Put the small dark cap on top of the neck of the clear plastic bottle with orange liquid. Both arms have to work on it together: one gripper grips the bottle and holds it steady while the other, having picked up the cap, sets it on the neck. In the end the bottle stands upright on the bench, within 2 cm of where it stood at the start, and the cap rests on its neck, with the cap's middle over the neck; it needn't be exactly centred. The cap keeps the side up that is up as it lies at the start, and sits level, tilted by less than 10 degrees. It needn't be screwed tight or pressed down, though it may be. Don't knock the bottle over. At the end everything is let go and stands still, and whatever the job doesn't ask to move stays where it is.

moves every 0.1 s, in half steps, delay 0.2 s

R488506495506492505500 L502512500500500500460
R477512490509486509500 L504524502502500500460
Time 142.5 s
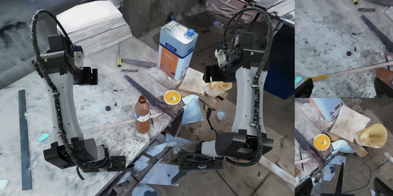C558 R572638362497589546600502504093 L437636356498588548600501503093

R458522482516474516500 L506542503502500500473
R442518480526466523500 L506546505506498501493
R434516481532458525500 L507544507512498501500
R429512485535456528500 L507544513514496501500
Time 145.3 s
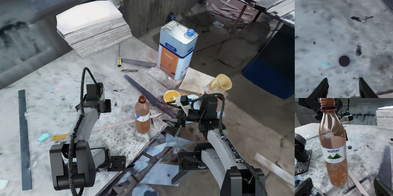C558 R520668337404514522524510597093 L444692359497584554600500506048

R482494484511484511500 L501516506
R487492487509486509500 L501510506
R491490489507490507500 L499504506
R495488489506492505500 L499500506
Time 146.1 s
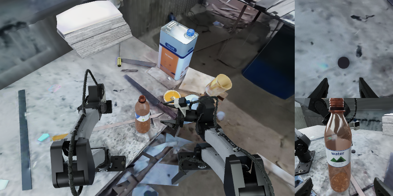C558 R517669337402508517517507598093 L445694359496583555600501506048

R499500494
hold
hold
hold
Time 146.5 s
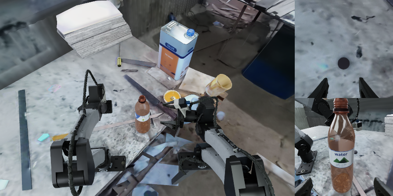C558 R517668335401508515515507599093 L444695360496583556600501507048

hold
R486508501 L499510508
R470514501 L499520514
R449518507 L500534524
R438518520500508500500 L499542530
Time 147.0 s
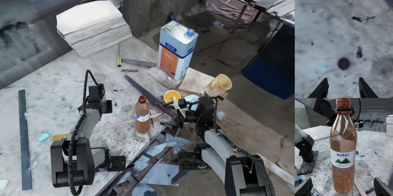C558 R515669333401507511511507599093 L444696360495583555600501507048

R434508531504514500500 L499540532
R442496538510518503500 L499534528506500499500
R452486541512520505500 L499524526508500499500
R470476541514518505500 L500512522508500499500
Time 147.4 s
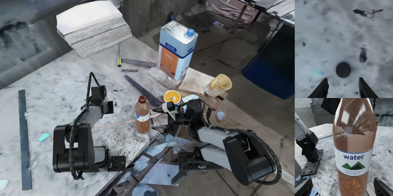C558 R504676332401511506507513599093 L444704363496585553600501507048

R474476540512518505500 L500510518508500501500
R476474538514514505500 L499510512506500501500
R472478533510512505500 L499514508
R477482532508512505500 L499514506
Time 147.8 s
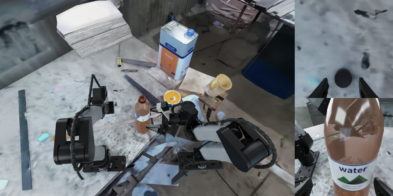C558 R499675333401510509510511599093 L444707365496583555600500507048

R477480530508510505500 L499512506
R477480530508510505500 L500512504
R477480530508510505500 L500512504
R479482526508508505500 L500512504
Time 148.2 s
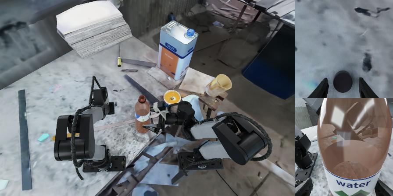C558 R496676334401510510511511599093 L444709365495583556600500507048

R485482525508508503500 L500508504
R492482523508508503500 L500504502
R494482521508508503500
R496484522506508503500
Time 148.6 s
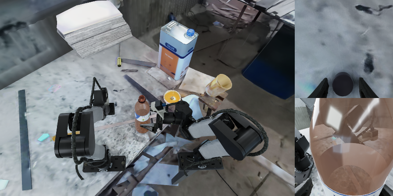C558 R494675335401509510511511599093 L444710365495583556600500508048

R494484521508508503500
R496486518506506503500
R497492512504504502500
R499496506
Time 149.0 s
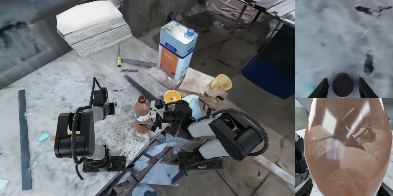C558 R493674337401508513514509599093 L444710366495582556600500508048

hold
hold
hold
hold
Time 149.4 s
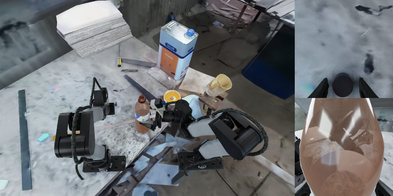C558 R493673337401508514515508599093 L444711365495583556600500508048

hold
hold
R500500500500500500495 L500500500500500500495
R500500500500500500495 L500500500500500500495
R500500500500500500492 L500500500500500500492
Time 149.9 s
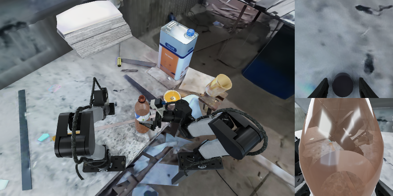C558 R493673338401508514515508599092 L444711365495583556600500508046

R500500500500500500492 L500500500500500500492
R500500500500500500492 L500500500500500500492
R500500500500500500492 L500500500500500500492
R500500500500500500492 L500500500500500500492
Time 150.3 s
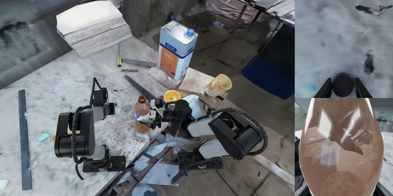C558 R493673338401508514515508599080 L444711365495583556600500508035

R500500500500500500492 L500500500500500500492
R500500500500500500492 L500500500500500500492
R500500500500500500492 L500500500500502500495
R500500500500500500492 L500500500500502500495
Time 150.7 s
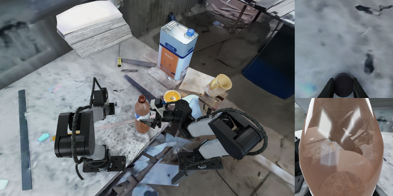C558 R493673338401508514515508599070 L444711365495583556600500508030

R500500500500500500492 L500500500500500500506
R500500500500500500495
R500500498500500500495
R500500500500500500506
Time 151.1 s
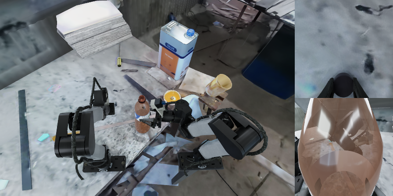C558 R493673338401508514515508599068 L444711365495583556600500508030

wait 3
L502474498500508500500
L506446497500514500500
L520406484500524500500
L534372479502532498500
L548362465500538500500
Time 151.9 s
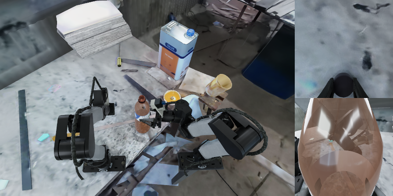C558 R493673338401508514515508599068 L445706365498583556600501503030

L560376446492540499500
L568392429486542501500
L570398423484542500500
L568394421486542501500
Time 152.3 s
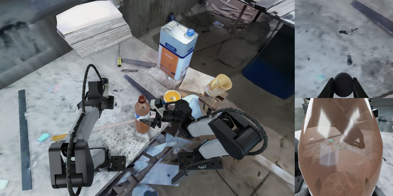C558 R493673338401508514515508599068 L452683363507579561599502486030

L566390422488540499500
L566388420488540499500
L564390420488540501500
L565390418488540501500
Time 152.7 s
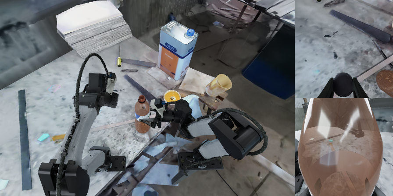C558 R493673338401508514515508599068 L462664355519580557594502467030

L562394420490538501500
L569404419488538501500
L575412417488536503500
L561440430488528503500
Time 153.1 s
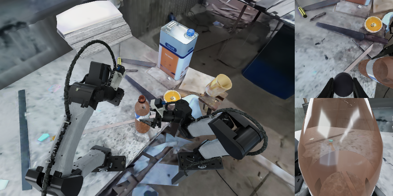C558 R493673338401508514515508599068 L474644346531580552585502447030

L542466446490514503500
L520490460489504505500
L513492471494500503500
L512484479498500502500
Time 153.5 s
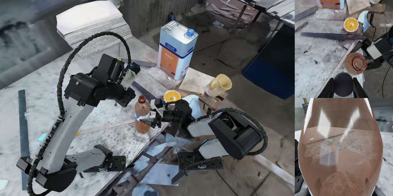C558 R493673338401508514515508599068 L485637338537582544575501434030

L508482483500500500500
L507480487
L505482486500500498500
L507482487
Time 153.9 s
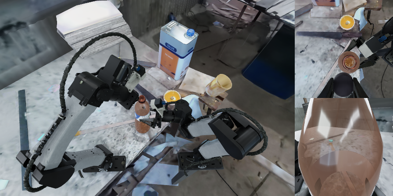C558 R493673338401508514515508599068 L489636336538583541573501432030

L507482487500500498500
L503484488
L497486492
L493488493
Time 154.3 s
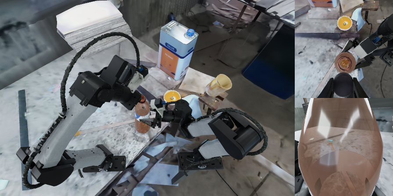C558 R493673338401508514515508599068 L491635335539583540572500430030

L493488493
L493488493
L494490495
L496494496
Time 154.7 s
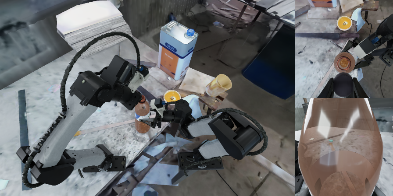C558 R493673338401508514515508599068 L491635335539583541572500431030

L496496496
L498496498
L498496498
hold
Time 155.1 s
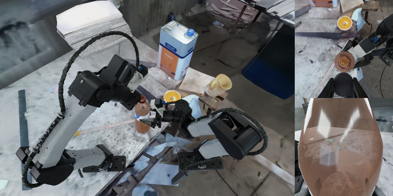C558 R493673338401508514515508599068 L490634334538583541573500432030

hold
hold
hold
hold
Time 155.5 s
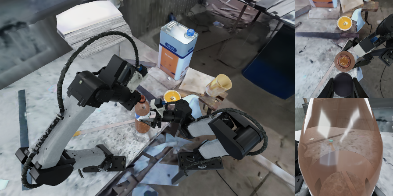C558 R493673338401508514515508599068 L490634334539583541573500432030

hold
L504500504
L507502509
L511502511
L514502516
L516502518
L518504520
L520502522
L520502522
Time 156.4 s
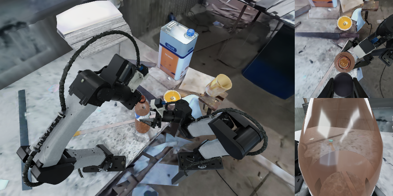C558 R493673338401508514515508599068 L491635335538583540573500431030

L520504522
L520506522
L518506520
L516512520
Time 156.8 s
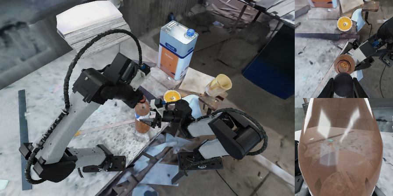C558 R493673338401508514515508599068 L493635337538583540573500431030

L514520518
L513522515
L511526511
L509524511
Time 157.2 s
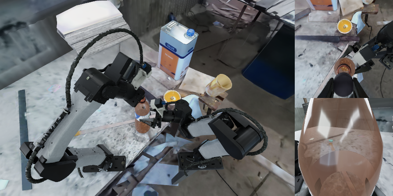C558 R493673338401508514515508599068 L494636338539582541573500431030

L509526509
L507524509
L505520507
L505518507
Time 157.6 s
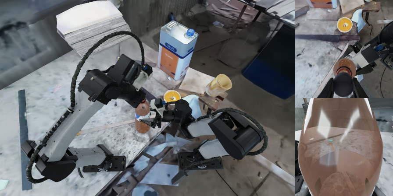C558 R493673338401508514515508599068 L494639338538583540573500431030

L505518507
L503520506
L504522504
L502524502
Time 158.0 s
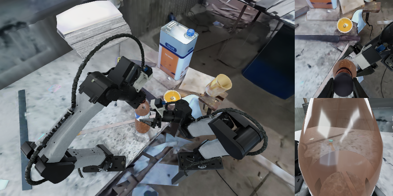C558 R493673338401508514515508599068 L495640339539582542573500431030

L500526500
L498528500
L498526500
L498520498
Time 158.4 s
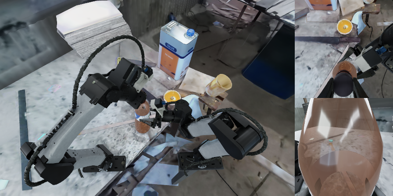C558 R493673338401508514515508599068 L495641339540582542573500431030

L498520498
L496520498496500504500
L496520498496500504500
L498520498496500504500
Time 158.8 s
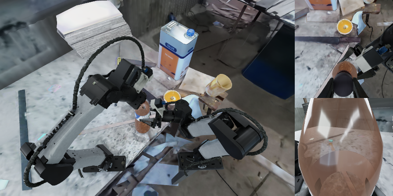C558 R493673338401508514515508599068 L495641339540581543573500431030

L498520498495500506500
L500500500500500500500
hold
hold
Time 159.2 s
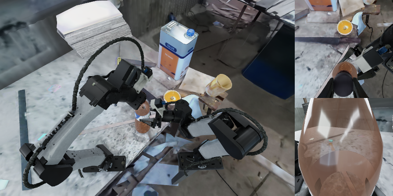C558 R493673338401508514515508599068 L495641339541580543573500431030

hold
L500500500500500500522
L500500500500500500522
L500498500500500500514
L502494502
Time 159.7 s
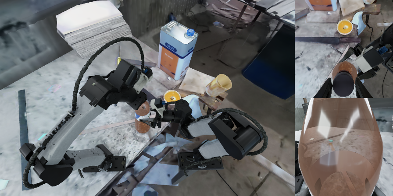C558 R493673338401508514515508599068 L495642339540581543573500431051

L502494502
L504494502
L504492502
L504494502
L504494502
L502492502
L502492504
L502492504
L502494502
L502496502
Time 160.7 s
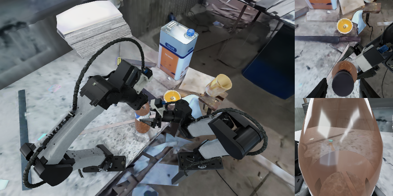C558 R493673338401508514515508599068 L495642339540581543573500431051

hold
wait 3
R500500498500500500526 L494488495
R500500498500500500526 L487478487
R524498496500500500516 L473468473
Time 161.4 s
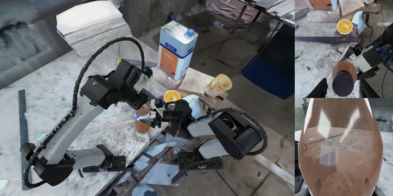C558 R493673338401508514515508599076 L495641339541581543573500431051

R547496493 L460468458
R572492485 L451478447
R579498474494494495500 L449486445496500504500
R572506465491490493500 L453498449493502505500
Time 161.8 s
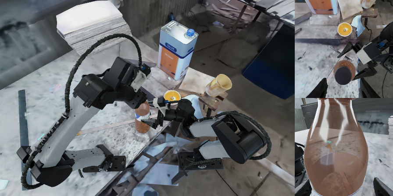C558 R499669340402504518519504598092 L493634336543578545573500431051

R546522464485488492500 L466506462493502507500
R534528465481486492500 L471508469493502507500
R529528469479488492500 L475508473493502505500
R531520475481490492500 L475506473495502506500
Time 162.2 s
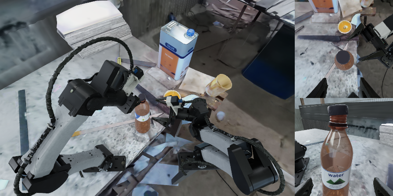C558 R508664338402503518518500598092 L488633331542579545573500432051

R527506477486492495500 L475502473
R520506480488490497500 L478502476
R516506484488492497500 L480504478
R514504483490492499500 L482506480
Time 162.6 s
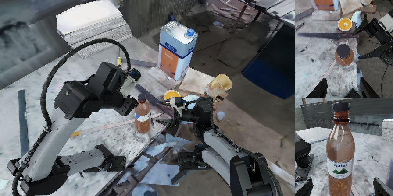C558 R513665336402506518518504598092 L486632329542579545573500432051

R514498485492492499500 L484506482
R514496485494494499500 L484504482
R511496487492494499500 L484504484
R507502487492494499500 L486506484
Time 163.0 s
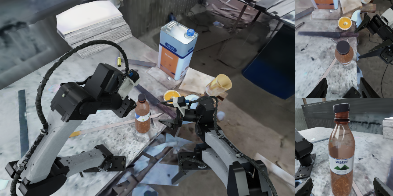C558 R516664336402506517517505598092 L484632327541579545573500432051

R503504488492494499500 L487508487
R501506490492494499500 L491508489
R501506492494494499500 L491508489
R501502494496496500500 L493508489
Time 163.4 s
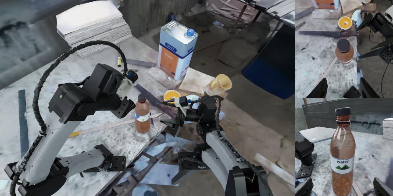C558 R516663335402507516517505598092 L484631327541579545573501432051

R501502494496496500500 L493508491
R500502496 L497506494
R500502496 L498504496
L500504498
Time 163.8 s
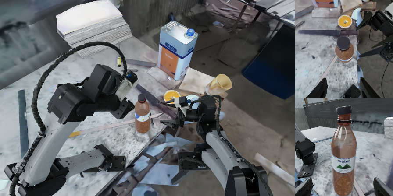C558 R516663334401507515515506599092 L483632326541580544573501431051

hold
hold
hold
hold
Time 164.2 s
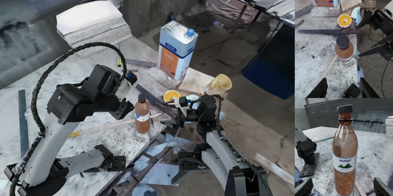C558 R516664334401507514514507599092 L482632325541580544572501431051

hold
hold
hold
hold
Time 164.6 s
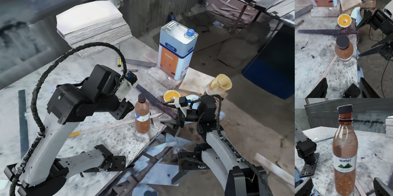C558 R516664334401507514514507599092 L482632325541580544572501431051

hold
hold
hold
hold
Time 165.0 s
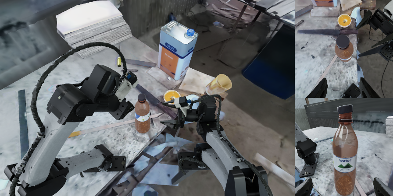C558 R516664334401507514514507599092 L482632325541580544572501431051

hold
hold
hold
hold
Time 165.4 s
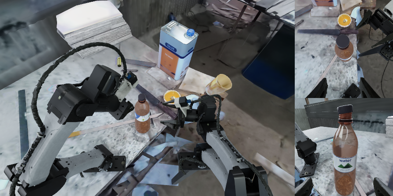C558 R516664334401507514514507599092 L482632325541580543572501431051

done
